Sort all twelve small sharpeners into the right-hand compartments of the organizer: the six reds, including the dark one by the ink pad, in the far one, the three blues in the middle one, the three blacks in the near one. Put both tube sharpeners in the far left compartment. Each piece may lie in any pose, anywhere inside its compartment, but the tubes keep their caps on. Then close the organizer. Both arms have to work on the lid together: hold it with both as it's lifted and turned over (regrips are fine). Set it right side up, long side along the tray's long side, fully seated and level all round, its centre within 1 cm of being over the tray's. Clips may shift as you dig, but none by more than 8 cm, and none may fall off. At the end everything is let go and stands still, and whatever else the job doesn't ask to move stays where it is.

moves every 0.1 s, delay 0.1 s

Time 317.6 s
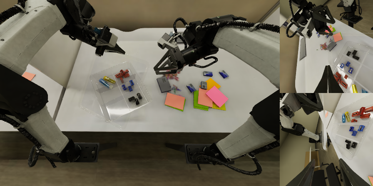C565 R510583312410534471524591534059 L478585331585550488461547421001

R499496499 L499501495495499501500
R499498500 L499501495495499501500
L499501496495499501500
L498501496495499501500
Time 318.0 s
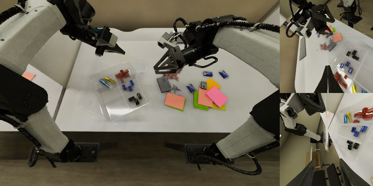C565 R510582312410532471522592533059 L478585331585550487461546420001

L499501496495500501500
R496501499 L499501496495500501500
R492503499501500500500 L499501496495500501500
R485506498 L499500496496500500500
R481509498503501500500 L499499496497500500500
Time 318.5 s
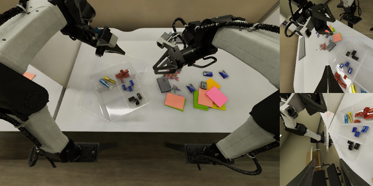C565 R508583311410531470521592533059 L478585331585551487461545420001

R479508498504501500500 L499499496497500500500
R478503500507502500500 L499499496497500500500
R482498503508503500500 L499499496497500500500
R485497504509503500500 L499499496497500500500
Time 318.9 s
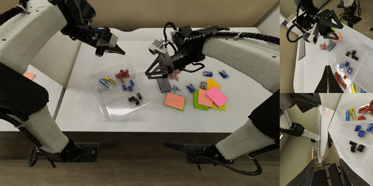C565 R501587309410531468521593530059 L478585331585550487461545420001

R492497506508503500500 L499499496
R497497506507503499500 L499499497
R500497505507503499460 L499499498
R501497504506503499460
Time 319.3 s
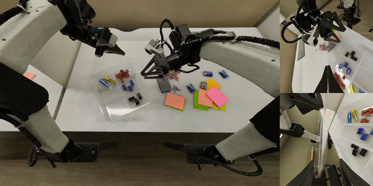C565 R498587309410530469520593532050 L478585330585550486461543419001

R501498503506503498460
R502499503506503498479 L501498499
R504500504505503498491 L501496498
R504500505505503498491 L502496499
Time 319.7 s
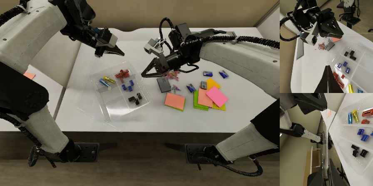C565 R497587309410530469520592533010 L478586330585551486461542418001

R504500504505503498491 L502496499
R506494505508504497491 L504488499504501498500
R509488506512504496491 L506480499509501496500
R513478507518505494491 L510466500516502494500
R515468507524505493491 L514453500523502493500
R517458508529505492491 L515440501529502492500
R519452508532504492491 L516432501533502491500
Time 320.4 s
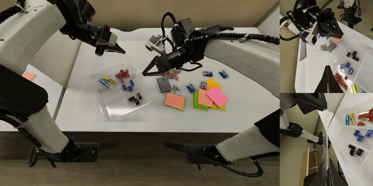C565 R499584309411537473525588541009 L479582331586549488462549422001

R519452509532504492491 L516433501534502491500
R519456509532504492491 L516437500534502491500
R518459509532504492491 L514441499534502491500
R518459510533503492491 L514442499535501491500
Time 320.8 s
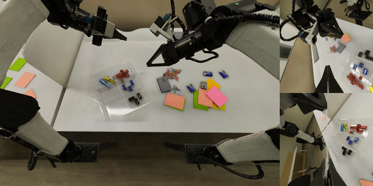C565 R502572311414549486532573560009 L483567332590544498465570437001

R517459511534503492491 L512443497536501491500
R517460511534502492491 L511445496536501491500
R516462511534502493491 L511448496536501491500
R516462511535502493491 L510449495537501491500
